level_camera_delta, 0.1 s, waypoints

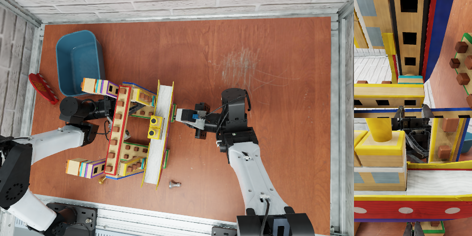R -97 595 57, -95 26 15, 15 1 99, 4. L -221 587 103, 99 0 11, 0 100 -1, 16. Camera 696, -16 98 10, 99 17 0

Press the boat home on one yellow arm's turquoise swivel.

R494498505501500500501 L505497502501501500499
